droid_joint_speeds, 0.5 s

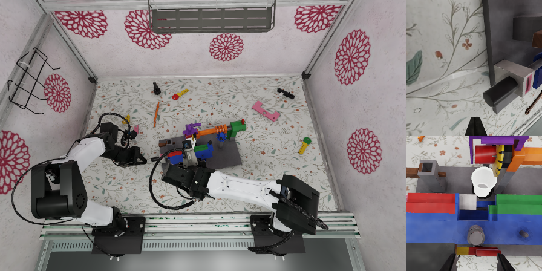R joints 70 97 67 -36 35 51, 219 22 136, 67 12 -73, 20 -98 2, 33. L joints 5 94 49 -47 35 4, 253 229 55, 3 -57 -82, 1 -82 57, 0. Camera -42 -35 905, 44 1 -90, -1 -100 -2

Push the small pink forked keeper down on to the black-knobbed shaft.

[0.00, 0.00, 0.00, -0.01, 0.00, 0.00, 0.63, 0.00, 0.00, 0.00, 0.00, 0.00, 0.00, 1.00]
